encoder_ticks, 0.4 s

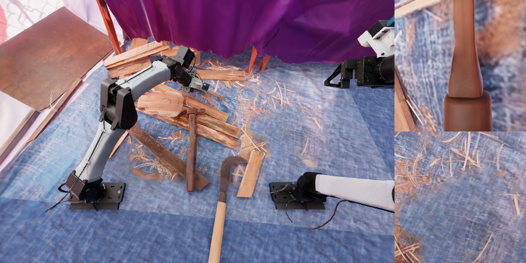R joints -12 76 98 -84 -6 -11, 275 -427 307, 47 1 -88, 0 -100 -1, 95. L joints -34 154 141 -45 9 83, 514 12 33, 35 -41 -84, -78 38 -50, 33. Camera -34 1 616, 44 0 -90, 0 -100 0
1910,2917,3161,1094,1979,1927,95,1663,3797,3648,1532,2146,2989,33

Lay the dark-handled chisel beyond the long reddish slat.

1910,2917,3161,1094,1979,1927,95,1660,3817,3658,1536,2174,2997,0
